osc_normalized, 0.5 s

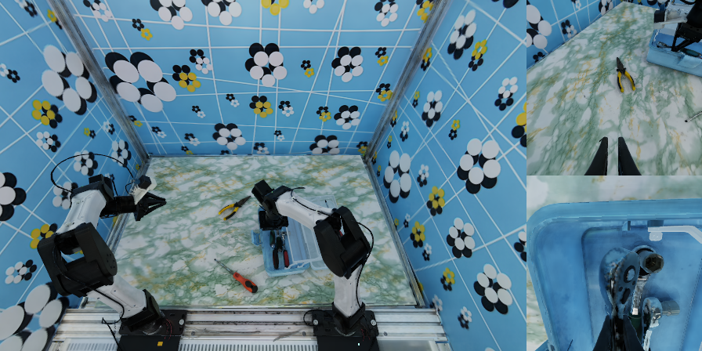R 314 -79 62, 13 4 -99, 11 -99 -3, 10. L 342 314 195, 42 -75 -51, -86 -50 2, 11. Camera -114 -53 901, 63 1 -77, 1 -100 -1

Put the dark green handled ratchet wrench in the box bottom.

[0.003, -0.001, -0.096, 0.000, 0.000, 0.000, 1.00, 0.000, 0.000, 0.000, 0.000, 0.000, 0.000, 0.77]
